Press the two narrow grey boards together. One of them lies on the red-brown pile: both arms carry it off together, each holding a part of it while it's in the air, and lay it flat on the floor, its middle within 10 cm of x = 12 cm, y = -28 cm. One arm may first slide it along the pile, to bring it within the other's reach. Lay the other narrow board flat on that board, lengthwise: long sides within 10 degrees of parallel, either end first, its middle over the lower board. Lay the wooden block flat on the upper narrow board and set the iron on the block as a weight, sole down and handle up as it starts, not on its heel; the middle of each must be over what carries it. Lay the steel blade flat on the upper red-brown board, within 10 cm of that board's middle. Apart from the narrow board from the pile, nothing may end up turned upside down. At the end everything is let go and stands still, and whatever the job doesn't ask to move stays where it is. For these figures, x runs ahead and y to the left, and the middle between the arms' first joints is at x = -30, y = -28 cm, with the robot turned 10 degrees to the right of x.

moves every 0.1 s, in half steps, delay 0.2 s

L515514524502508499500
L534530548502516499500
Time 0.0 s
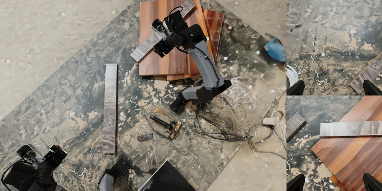C579 R521692354466588533570501571092 L397689220463587532568502574092

L556552579504528499500
L567556595507534502500
L569558607514536507500
L564562614518536508500
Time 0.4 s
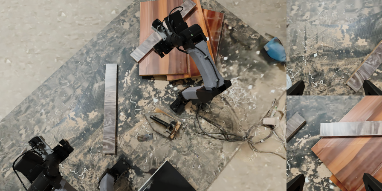C579 R521692354466588533570501571092 L408701232474590536580499560092

L563568618521536509500
L561570622524536509500
L559568626528536510500
L559570629529536509500
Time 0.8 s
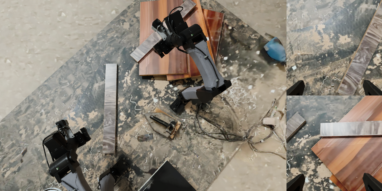C579 R521692354466588533570501571092 L419715246483589542591497541092

L557576633529536509500
L559584634529534509500
L560588633529532509500
L561584630532532509500
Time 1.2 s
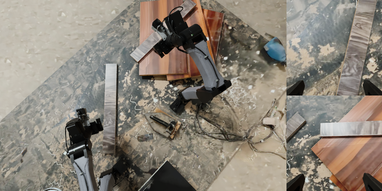C579 R521692354466588533570501571092 L432734264492585551598498519092

L552574624531526508500
L549568614531520508500
L537548595527514506500
L530536577522508504500
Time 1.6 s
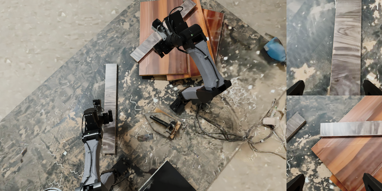C579 R521692354466588533570501571092 L440749277497582557600499506092

L516510555520504504500
L507498536515500502500
L503492521511498501500
L503496513508498501500
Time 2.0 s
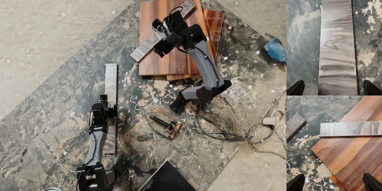C579 R521692354466588533570501571092 L444754285499578562600500501092

L504500507
L505502506
L504502505
L503502503
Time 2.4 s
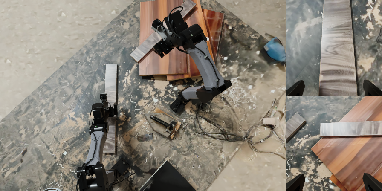C579 R521692354466588533570501571092 L444754287498576565600500502092

hold
L500506500
L502504499
hold
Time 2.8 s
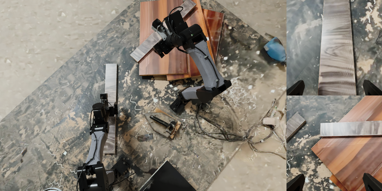C579 R521692354466588533570501571092 L444754287498576565600500502092

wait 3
L503512497494500500500
L506524495492500499500
L508544491486500499500
L507554486482500497500
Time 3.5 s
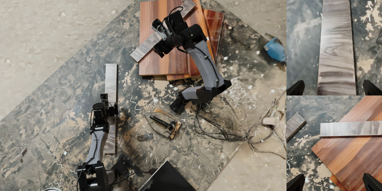C579 R521692354466588533570501571092 L444755287498576564600500502092

L504560483482500497500
L501560483482500497500
L502550485485500498500
L502542485487500498500
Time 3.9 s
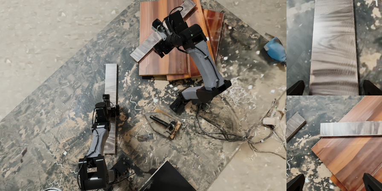C579 R521692354466588533570501571092 L445764285499582557600499502092

L501534486489500496500
L503542482486500496500
L503542476483500496500
L503546470480500496500
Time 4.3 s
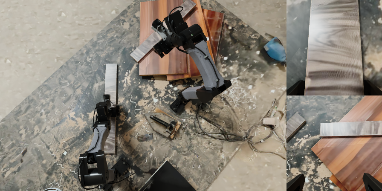C579 R521692354466588533570501571092 L445766286499582557600500502092

L504546468478500496500
L504544465478500496500
L505538466479500497485
L504530468480500496485
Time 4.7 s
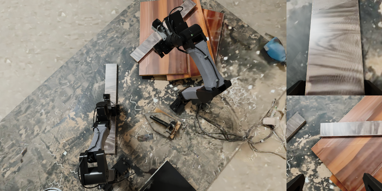C579 R521692354466588533570501571092 L445766287498581559600500503092

L505526469483500496475
L505522469483500496482
L505514472486500496485
L505506475487502498485
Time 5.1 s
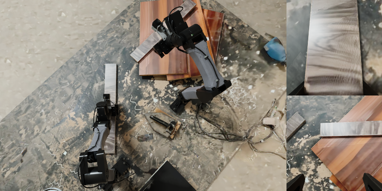C579 R521692354466588533570501571092 L445766287498581559600500503076

L505506475487502498485
L505506475487502498490
L502484490496502498490
L502464506504502499490
L500436518513504499490
L498410528520504501490
L496388532527510503490
L496370538534518505490
L495368531536530505490
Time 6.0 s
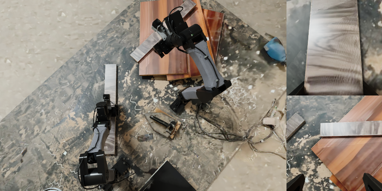C579 R521692354466588533570501571092 L445765285498582557600500503076

L498374523535542507490
L498398501531552508490
L505424482525560507490
L515454468518562505490
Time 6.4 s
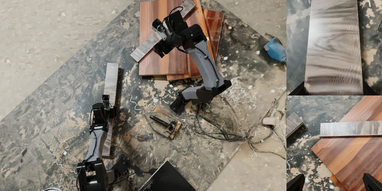C579 R521692354466588533570501571092 L444757284504579561599503490076

L520472462514562504490
L522480470514554501490
L521480479517546498490
L519482494519534497490
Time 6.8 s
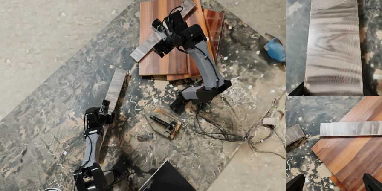C579 R521692354466588533570501571092 L444761273517582554594503465076

L515484505520526496490
L513488512517518496490
L509494513516512494490
L506502510510510494490
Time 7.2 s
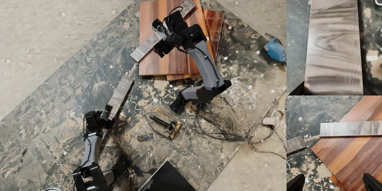C579 R521692354466588533570501571092 L445764270522583551590503457076

L505510503506508495490
L506512495500506494490
L507516486496506495490
L507512486496506495490
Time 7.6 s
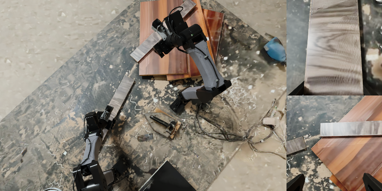C579 R521692354467588533570501571092 L446766269523582552590502457076

L507512486496506495490
L507512486496506495490
L505512488496506495490
L505512488496506495490
L505512488496504495490
L506510489496504498490
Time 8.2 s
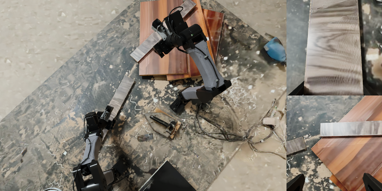C579 R521692354467588533570501571092 L446766269524582552590502456076

L506510489
L505510488
R511508525499514496500 L502500499500502500507
R522518553496526493500 L498490507503500500500
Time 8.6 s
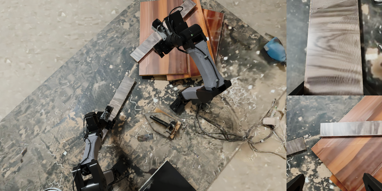C579 R521692354467588533570501571092 L446766269525582552589501455076

R535530586497546487500 L495482512505500503514
R548532612500560484500 L492476518508498503505
R553530631508572485500 L491470521508498503505
R558526643517580486500 L491466524510496502500
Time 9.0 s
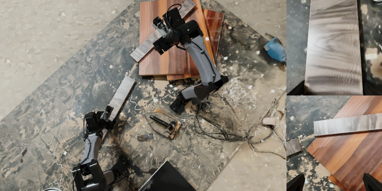C579 R525699362478593530580500559092 L446766270525581552589502454085

R561528649522584486500 L490450528514496504509
R562528650528586486500 L486434533518494505508
R563530652534588487500 L492404533521492506500
R566530652539588487500 L496376535522490504500
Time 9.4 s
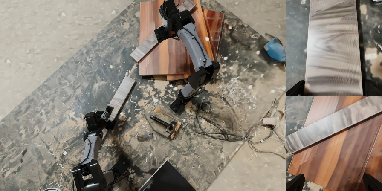C579 R532708381500593536596490526092 L446766270525581552588503453091

R567530653546588486500 L513350531517482501500
R572532655550586488500 L534338524508474493500
R572534655556584488500 L568344505493458482500
R573534654559580488500 L587354488480444475500
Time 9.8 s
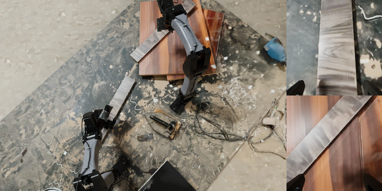C579 R540719402524587542597480486092 L448751272523578558589507456091

R572536650562574489500 L601374473468428467500
R569536647562568489500 L603388466461416465500
R563534631555556490500 L599408461458406465500
R558530619549546492500 L596422458458400467500
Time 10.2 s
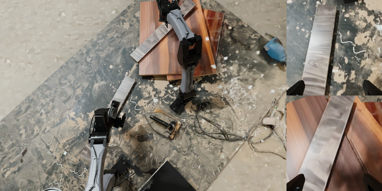C579 R549732422544576547585481450092 L468733271523582552596490473091

R552520593537532494500 L592442460457394472500
R544510575529524493500 L590460464455392476500
R533494550522516494500 L589474465456388480500
R523484533516512494500 L589478465460388484500
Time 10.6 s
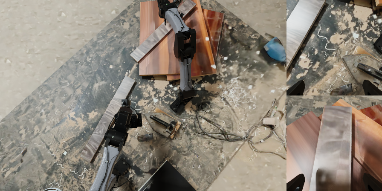C579 R554741437554568550575488435092 L490724266520590539596474512091

R517484517512510495500 L592482465465388491500
R516484515512508495500 L596486467466388495500
R516490512509508495500 L592494468473396500500
R516490510508508493500 L584502469477406504500
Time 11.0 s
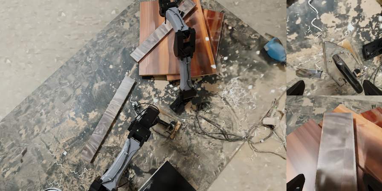C579 R555740439554566552574491433092 L511725261512596524579476556091

R515492508506506495500 L562504470485424507500
R512496505505506496500 L547502478492440509500
R508498503 L515492487498458510500
R504498502 L496480495504470507500
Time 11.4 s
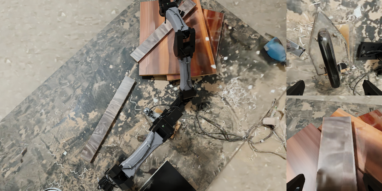C579 R557739440557563552572491431092 L527730257506599513557486581091

L484474500507478508500
L484472503508484506500
L486472505508486506500
L486472505510488505500
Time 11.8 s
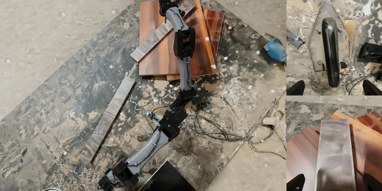C579 R558739441558562552571492430092 L529731256504599511551489585091

L488476505508490506500
L490484501505494503500
L496486498
L499492498
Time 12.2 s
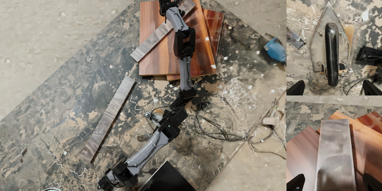C579 R558739441558562552571492430092 L527729257500599514547488587091

L500494497
L500494497
L502494499
L502494499
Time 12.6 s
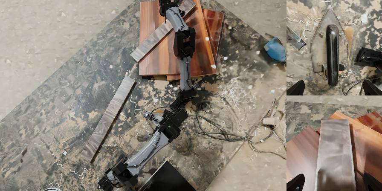C579 R558739441558562552571492430092 L527729256500599514546487588091

L502494499
L502494499
L502494499
L502496499
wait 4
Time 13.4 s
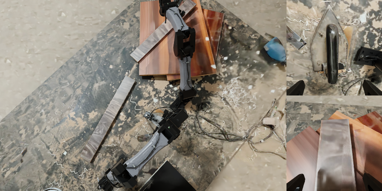C579 R558739441558562552571492430092 L527728256500599515546487588091

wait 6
R499514498497498500500 L503514500500502500473
R500526497494498500500 L506526500500502500473
R502544496490498498500 L508542503502502499485
R502564496486498496500 L514546509
R502582493483500496500 L515548514505502496500
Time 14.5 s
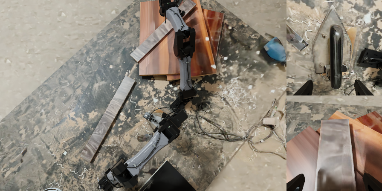C579 R558739441558562552571492430092 L526732255498599513547490588065

R503588492480500496500 L517546517506502495500
R502580490483498496500 L516538518508502493500
R502568490486498496500 L514536517506502495500
R505562488485498498500 L514522517506502495460
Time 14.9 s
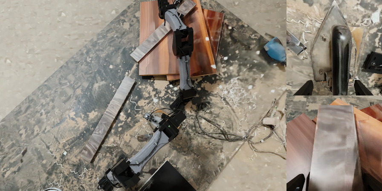C579 R558750440560565547571485431092 L526740255498599512547490588065

R507576483483498496500 L513512515506502495460
R507578481480498496500 L509506513505502496464
R509582476478498496500 L501508502497502500484
R509580474478498496500 L499506498497502500487
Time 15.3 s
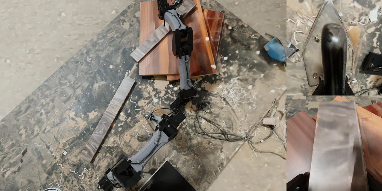C579 R558751441560564548571487430092 L528742257501599516547486587024

R509578474476498497500 L499504498497502500487
R507566475478496496487 L499500498497500500487
R507554475479496497487 L499496498
R506546476482496497486 L499492498
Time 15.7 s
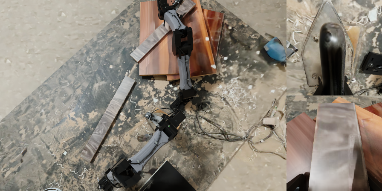C579 R557751442560563549570488430086 L528742257501599516547486587024

R506540476482496497493 L499488498
R507524478486498499494 L504468507503500497490
R506508479489498499494 L509450513509500492490
R506510479489498499494 L514420522518500484490
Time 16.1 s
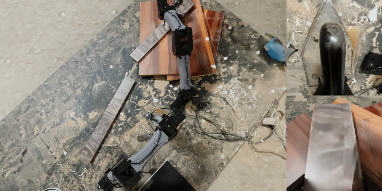C579 R557751442560563549570488430079 L528742257500599516547486587024

R506510479489498499504 L521392530526500478490
R506510479489498499500 L520360535534500473490
R506510479489498499500 L521328540541500467490
R501496480490498501500 L513304539545500463490
R497484479493498504500 L505280536549498462490
R488476471494498508500 L485274529551496461490
R478468463492500512500 L469268522552496460490
R464468449488500516500 L444280515552494460490
R454468442486500520500 L420308506549492465490
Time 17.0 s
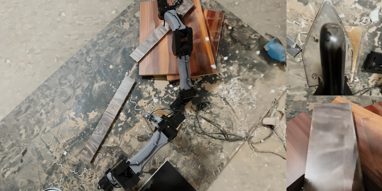C579 R557751440559565548570488430079 L525737255501599515549486586024

R439472433483498523500 L402346498544492472490
R430476429481498524500 L394378494540492479490
R427478426480498526500 L396394493540494481490
R429478424480498526500 L401396493543494479490
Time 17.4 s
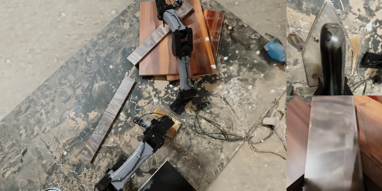C579 R552751433554573541570488430079 L509729249503598519546482587024

R432480422478498527500 L405394495547496478490
R432482419477500528500 L407396496548496479490
R432484419477500528500 L405402498548498482490
R431484417477500528500 L400414495546498486490
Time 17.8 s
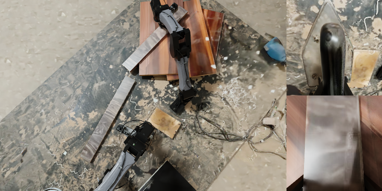C579 R543752424546582533572487432079 L489729239500598518544484588024

R429486416475500529500 L396422490543500492490
R429488413475502529500 L392428485541502496490
R429488413472502529500 L389430482540504500490
R431490412472502529500 L387434479539506506490
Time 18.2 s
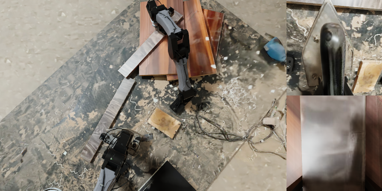C579 R534753415538589525573487433079 L469728229499598520540482590024

R438492416477502523500 L385436475536510511490
R442496421482500519500 L383440472533514516490
R454498429485500513500 L382446468528518520490
R463502439485500510500 L381452463524522524490
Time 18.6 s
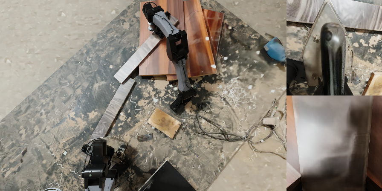C579 R526754405531593517574487434079 L446728215495598518532484594024

R475506453485502507500 L386456461520528525490
R484510461487502506500 L389460458515534527490
R487508464487502506500 L394468452507536526490
R487508464487502506500 L392470456507532523490
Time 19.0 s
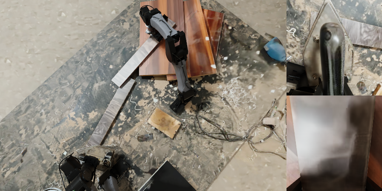C579 R524754402531594516574487434079 L431729203493598517528485595024

R487508466488502505500 L388466465512530526490
R487508466488502505500 L379460470515526529490
R487508466487502506500 L370456475517522535490
R488508468488502505500 L364452475516518539490
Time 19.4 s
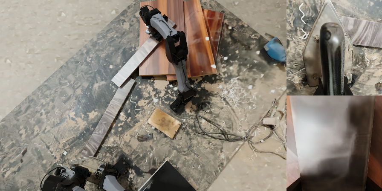C579 R524754402530594515574487434079 L422734190502599511532489594024

R489508469488502505500 L368450477514514541490
R489508469488502505500 L375450479513512539490
R490508474488500505500 L395456486512508535490
R493508477490500504500 L410462491512506529490
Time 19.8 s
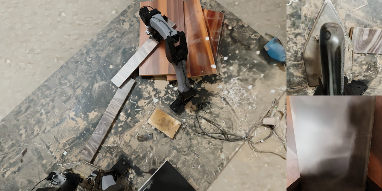C579 R523755401530594515574487434079 L410738183500599512537489592024

R493508477490500504500 L425466499514504528490
R493508477490500504500 L433468503512502526490
R493508480490500504500 L440468507514500525490
R496506483490500504500 L445472510513500524490
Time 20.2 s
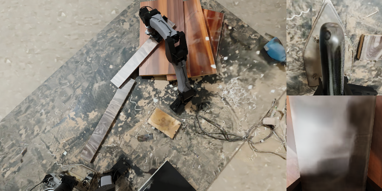C579 R523755400530594514574486434079 L404742179500599513540488591024

R497506487493500504500 L454476511513498521490
R498506489494500502500 L462480514513498518490
R499506493 L469478513513496515490
R499506493 L471476512512496514490
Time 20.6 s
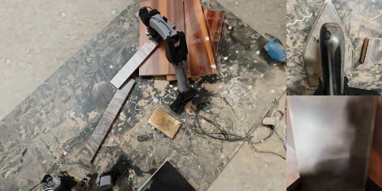C579 R522755399529595512574486434079 L403744179500599513541489591024

R500506494 L471476509511496512490
R500506494 L474480507509496511490
R500506494 L477484504507496508490
R500506494 L483488502505496503490
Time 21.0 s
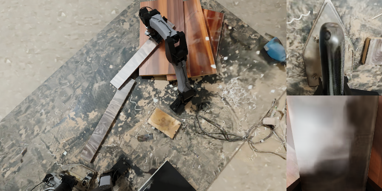C579 R522755398529595512574486434079 L403746179500599513541488590024

R500506494 L486488502504496502490
R502506496 L489490499504494502490
R502506496 L489486499503494503490
R500506497 L489486499503494503490
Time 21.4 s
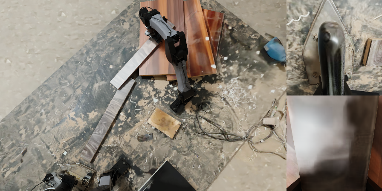C579 R522755398528595512574486434079 L403747179501599513541487590024

R499506496 L489486499503494503490
R502506496 L489486499503494503490
R502506496 L489486499503494503490
R502506496 L490486501503496503490
R500506497 L490486501503496503490
R500506497 L490486501
R500506497 L492488499503498503540
R500506497 L493492501500500503540
R502506496 L498494501500502503540
R500506497 L518510503499504496531
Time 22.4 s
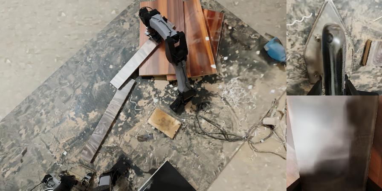C579 R522755398528595511574486434079 L399744178497599514540489591062

R500506497 L520494501499504496523
R500506497 L516476500499504498508
R500506497 L505458506498510501500
R500506497 L500450516500514503500
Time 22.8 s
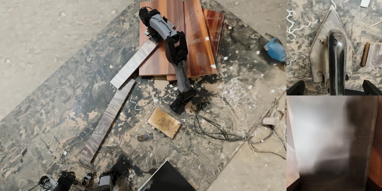C579 R522755398528595511574486434079 L399741178496599514540489591091

R500506497 L483454544504526507500
R500506497 L471460570506536513500
R500506497 L456472608510548518500
R500506497 L443484627513554521500
